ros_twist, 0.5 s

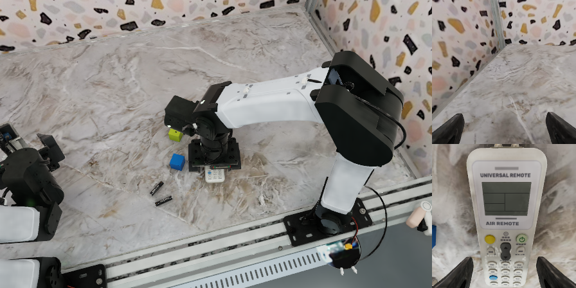R 189 -79 26, 0 1 -100, -19 -98 -1, 71. L 314 351 101, 86 46 -21, 44 -89 -14, 94. Camera -126 -4 698, 49 -12 -86, -25 -97 0

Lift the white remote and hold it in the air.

right_twist: {linear: {x: 0.000, y: 0.000, z: 0.001}, angular: {x: 0.00, y: 0.01, z: -0.01}}
right_gripper: {position: 0.072}
left_twist: {linear: {x: 0.000, y: 0.000, z: 0.000}, angular: {x: 0.00, y: 0.00, z: 0.00}}
left_gripper: {position: 0.094}
